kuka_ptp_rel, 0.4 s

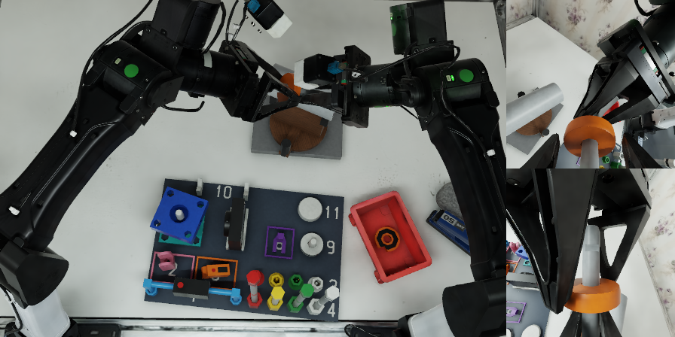R joints 13 95 98 -60 -50 -67, 344 -98 308, 18 83 -53, 96 -5 26, 14. L joints -34 109 116 -49 41 -3, 340 -66 329, 10 -86 -51, -81 -37 46, 57. Camera -23 -23 990, 34 0 -94, 1 -100 1

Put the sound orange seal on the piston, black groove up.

R: GRIP(0.0)
L: PTP_REL {A1 0.02, A2 0.06, A3 0.19, A4 -0.16, A5 0.01, A6 0.02}
L: GRIP(56.8)
